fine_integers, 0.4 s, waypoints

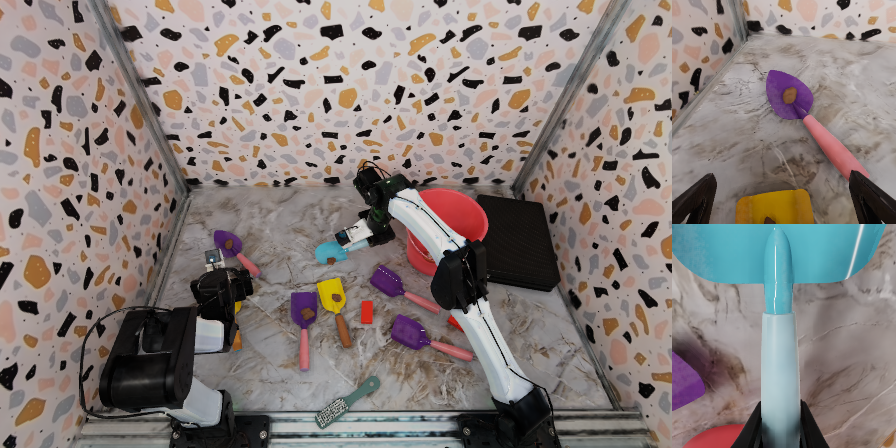R 465 -41 83, 15 9 -98, 91 38 17, 23. L 355 356 80, 87 25 -43, 26 -96 -1, 93. Camera -138 67 871, 65 -1 -76, -1 -100 0
46549,-4070,8304,16859,25524,2425,2274,35528,35649,7998,-25093,-3262,-15864,9260

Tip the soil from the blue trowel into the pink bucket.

45531,-4282,10166,16698,25522,2720,0,35534,35657,8005,-25091,-3267,-15866,9260
